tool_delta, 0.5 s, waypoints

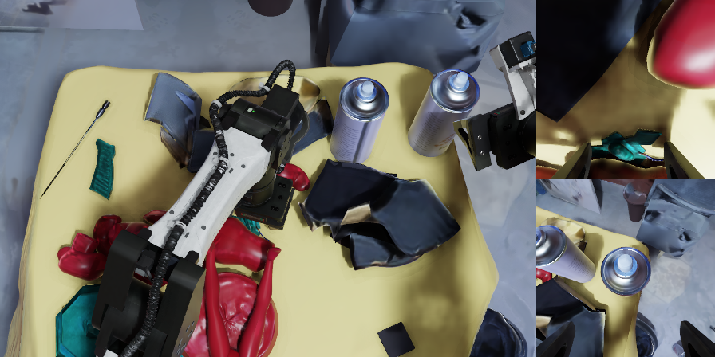R 289 750 383, -28 73 62, 91 1 40, 93. L -25 939 306, -4 99 -12, 96 0 -28, 63. Camera 953, 0 93 37, 100 0 0

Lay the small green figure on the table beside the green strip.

R500500500500500500501 L507502506500504500491
